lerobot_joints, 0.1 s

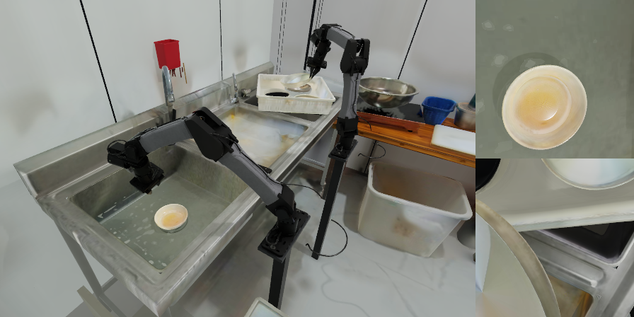R joints -40 101 112 -84 -5 29, 296 -536 317, 27 -11 -96, -90 -38 -22, 6. L joints 20 137 114 -55 23 16, 494 427 92, 28 -31 -91, -1 -95 32, 40. Camera -193 848 707, 48 -68 -55, -82 -58 0
{"right_j1.pos": -39.9, "right_j2.pos": 100.8, "right_j3.pos": 111.8, "right_j4.pos": -83.8, "right_j5.pos": -4.7, "right_j6.pos": 29.0, "right_grip.pos": 6, "left_j1.pos": 20.4, "left_j2.pos": 137.4, "left_j3.pos": 113.6, "left_j4.pos": -55.5, "left_j5.pos": 23.5, "left_j6.pos": 16.2, "left_grip.pos": 43}

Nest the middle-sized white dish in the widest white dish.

{"right_j1.pos": -42.9, "right_j2.pos": 106.1, "right_j3.pos": 118.7, "right_j4.pos": -86.3, "right_j5.pos": -2.1, "right_j6.pos": 35.1, "right_grip.pos": 0, "left_j1.pos": 22.9, "left_j2.pos": 146.9, "left_j3.pos": 118.2, "left_j4.pos": -57.8, "left_j5.pos": 24.5, "left_j6.pos": 20.5, "left_grip.pos": 44}
